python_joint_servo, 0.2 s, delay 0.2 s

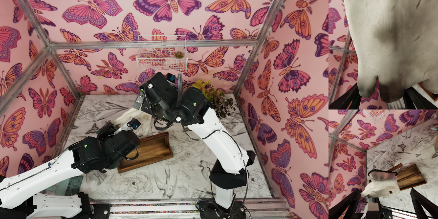R joints 57 106 146 -85 20 64, 276 -5 425, 66 36 -66, -8 -84 -53, 95. L joints -63 70 74 -63 -61 4, 246 146 322, 89 17 -42, -26 -56 -79, 69. Camera -121 -51 885, 63 0 -77, -2 -100 -1
right.servo_j([0.990, 1.848, 2.543, -1.478, 0.354, 1.115])
right.gripper.move(0.095)
left.servo_j([-1.103, 1.225, 1.293, -1.108, -1.070, 0.073])
left.gripper.move(0.069)

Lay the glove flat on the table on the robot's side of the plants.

right.servo_j([0.971, 1.839, 2.463, -1.399, 0.342, 1.100])
left.servo_j([-1.104, 1.225, 1.293, -1.108, -1.071, 0.068])
left.gripper.move(0.028)
